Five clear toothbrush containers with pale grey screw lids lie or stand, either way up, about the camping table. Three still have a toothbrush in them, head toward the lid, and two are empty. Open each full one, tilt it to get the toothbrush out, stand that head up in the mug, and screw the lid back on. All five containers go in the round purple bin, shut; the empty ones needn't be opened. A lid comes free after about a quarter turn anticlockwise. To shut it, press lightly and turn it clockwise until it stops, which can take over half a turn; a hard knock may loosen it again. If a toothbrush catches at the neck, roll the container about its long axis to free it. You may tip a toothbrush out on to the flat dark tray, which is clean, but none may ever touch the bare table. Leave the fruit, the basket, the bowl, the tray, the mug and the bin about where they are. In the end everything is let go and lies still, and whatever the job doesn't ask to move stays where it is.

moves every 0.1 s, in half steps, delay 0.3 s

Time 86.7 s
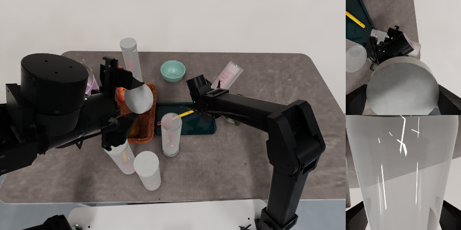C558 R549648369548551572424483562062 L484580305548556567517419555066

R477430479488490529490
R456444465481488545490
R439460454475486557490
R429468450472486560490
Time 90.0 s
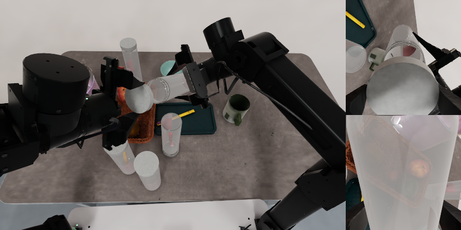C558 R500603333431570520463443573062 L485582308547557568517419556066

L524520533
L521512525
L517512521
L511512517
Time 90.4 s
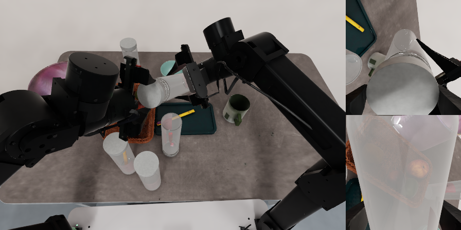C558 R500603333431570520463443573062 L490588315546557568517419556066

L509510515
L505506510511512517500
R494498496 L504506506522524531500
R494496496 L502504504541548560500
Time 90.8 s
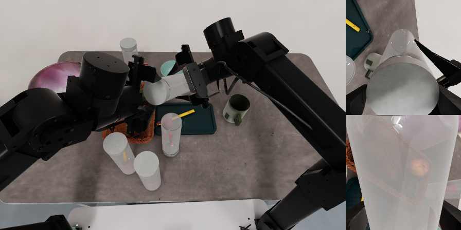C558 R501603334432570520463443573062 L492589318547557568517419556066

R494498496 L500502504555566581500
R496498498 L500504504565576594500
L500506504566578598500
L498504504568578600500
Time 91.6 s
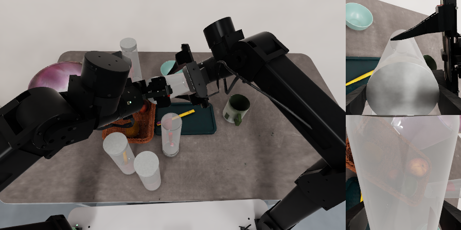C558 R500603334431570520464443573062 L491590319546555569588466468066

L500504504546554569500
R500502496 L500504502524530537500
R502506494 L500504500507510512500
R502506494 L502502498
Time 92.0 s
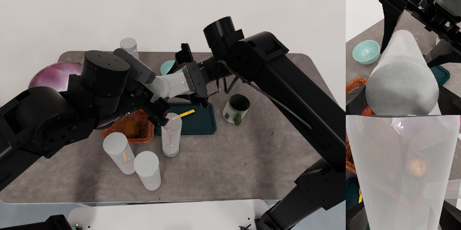C558 R500602334431569521464442573062 L490590320546554570570526434066

R502504496
hold
hold
hold
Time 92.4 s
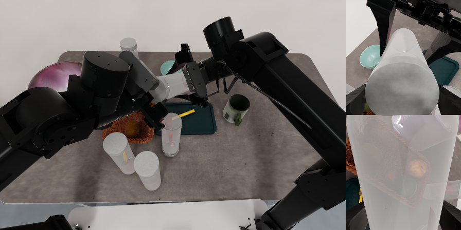C558 R500603334431569520464442573062 L490590319546555570567530432066

L502500500502504502522
L502502500502504504522
R502500506 L502500502500500500514
R505498516506504498490
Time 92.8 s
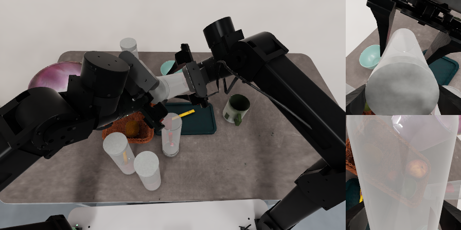C558 R500603333431570518463443574062 L490590319546555570565532431073

R505498514506504498490 L508500506503500490500
R505498512 L513502513507502486500
R502500508 L523506523515506477500
R502500504 L530506530522510469500
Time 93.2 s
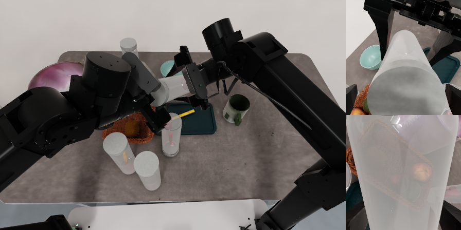C558 R500603332430569518462443573062 L490591320547554570565533431086

L532498532530512464500
L532490530536514460500
L519478515539516456500
L510472503541516456500
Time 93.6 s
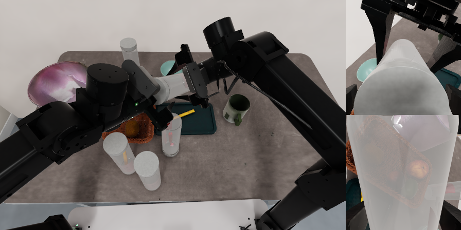C558 R500603333431570520463443573062 L494595325557539573567530432086

L499468488541516456500
L491470481539516456500
L483474477534516462500
L479476475530514466500
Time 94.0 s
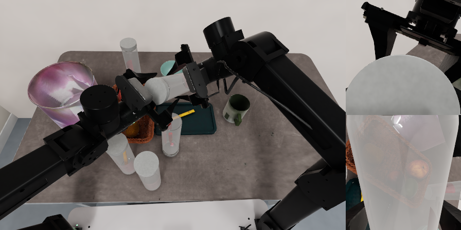C558 R500603333431570520463443573062 L496594326569506572568529433086

L483484477524510473500
L487488481517508481500
L493492490509506490500
L496496496
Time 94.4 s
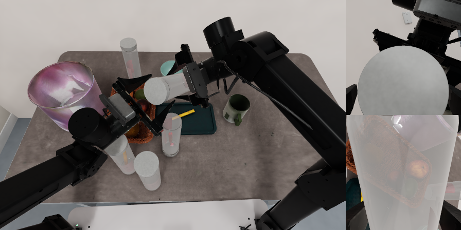C558 R500603333431570520463443573062 L493592323573478565569527433086

hold
L500506500
L500506500
L500504500
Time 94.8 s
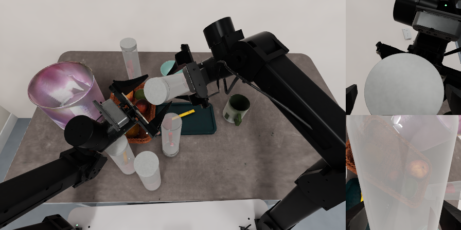C558 R500603333431570520463443573062 L492590321573472562568527432086

hold
hold
L510500507498498502500
L517498511
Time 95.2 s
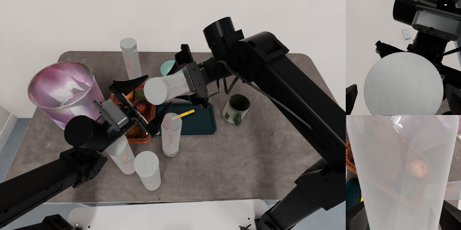C558 R500603333431570520463443573062 L492591321573472562568527432086

L517494513500496502500
L511492511
L506494506502496502460
L502496504502496502460
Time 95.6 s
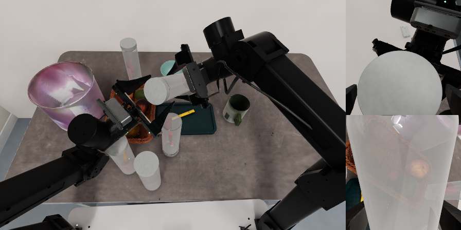C558 R500603333431570520463443573062 L494591323573474563568526432086

L500496502502498500460
L502494498502500500460
L502494500502500500460
L502494500502500500460
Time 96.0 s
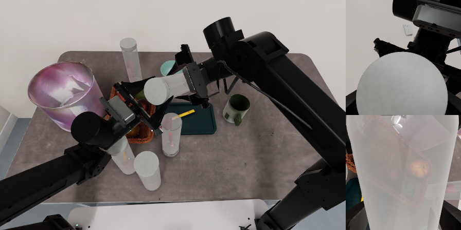C558 R500603333431570520463443573062 L495591324572474564569527433064

L502496500
L502496498
L502496498
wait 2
L502498498500500500514
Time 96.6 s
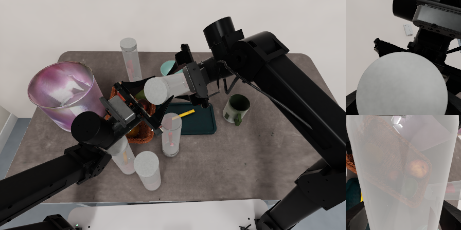C558 R500603333431570520463442573062 L495591324572474565569527433064

L502498498502500500512
L500498498500502500510
L496502502
L496504504
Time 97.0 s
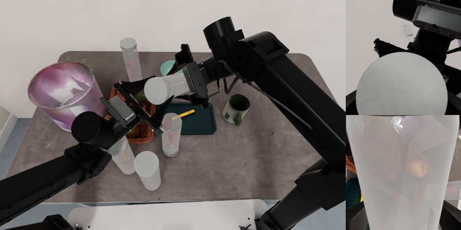C558 R500603333431570520463442573062 L495590323572474564569528433074

L498504504
L498502502
L498502500
L492494492
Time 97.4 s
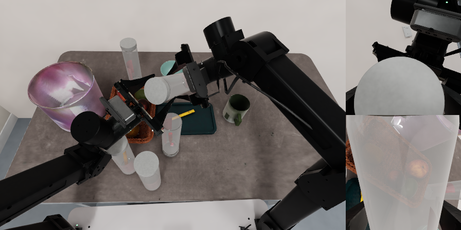C558 R500603333431570520463442573062 L495590323573474564569528433074

L487488483
L489492485
L494502494
L498508498498498502460
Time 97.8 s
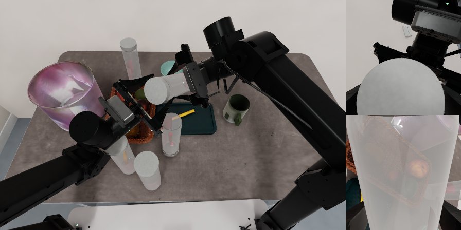C558 R500603333431570520463442573062 L494588322572473564569528433074

L500506500500498502460
L500504500500500502460
L500504500500500502460
L500504500500500502460
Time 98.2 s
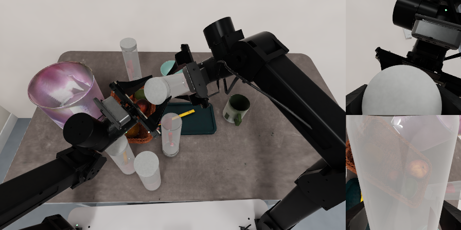C558 R500603333431570520463442573062 L493587321572473564569527433065

L500506500
L500504500
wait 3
L500504500
hold
hold
R500500500500502500527
R500500500500502500527
R500500500500502500523
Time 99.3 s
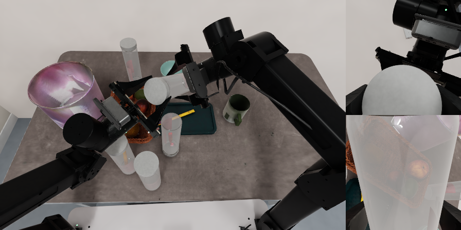C558 R500603333431570520463443573062 L493588321572474564569527433065

R500500500500500500506 L500488498
L484500503504500496490
L470516506
L449530513500498496490
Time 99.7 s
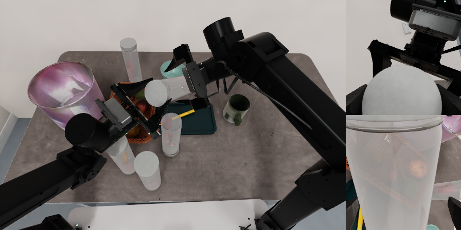C558 R500603333431569520464443573087 L493590321573476564569528433065

L437530514498498498490
R499520510498502494500 L414500527490490497490
R499540520495504488500 L400474536482482497490
R500578534491508475500 L391454548474470494490
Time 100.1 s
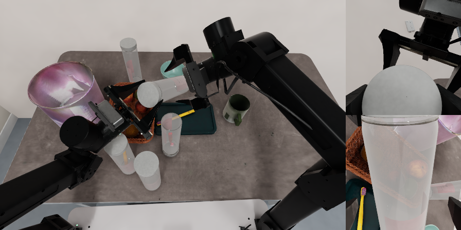C558 R500603333431569520464443573087 L484595324571476566570528434065

R500606540488510467500 L389452556468462494490
R506626542484512459500 L386452557464456492490
R510634543482514457500 L383452555462452492490
R516638537483514455460 L379454549460452492490
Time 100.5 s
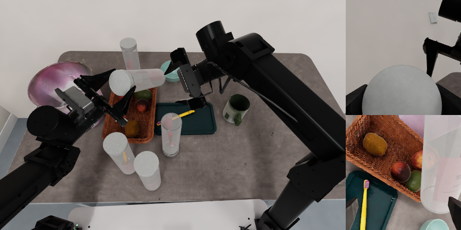C558 R500614339441578520460450577087 L464587332558483579581519445065

R518640531485514455460 L375454545460450492490
R519632523484512457460 L372464539460450492490
R519626519486512461478 L368472532460450492490
R517598513490510469490 L370482522462452494490
